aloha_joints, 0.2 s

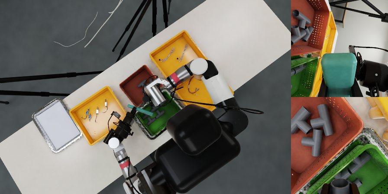R joints -98 -38 86 -99 -76 77 37, 314 -52 146, 1 -12 -99, -64 -77 8, 23. L joints -7 30 2 -101 111 58 83, 315 117 198, 56 -81 -17, 23 -4 97, 28. Camera 244 81 1271, 9 -6 -99, -58 -81 0
[-0.119, 0.520, 0.030, -1.766, 1.931, 1.019, 1.447, 0.66, -1.714, -0.666, 1.502, -1.723, -1.321, 1.341, 0.651, 0.53]

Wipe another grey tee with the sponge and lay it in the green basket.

[-0.070, 0.590, 0.144, -1.714, 2.022, 1.136, 1.550, 0.00, -1.615, -0.650, 1.506, -1.845, -1.182, 1.459, 1.084, 0.00]
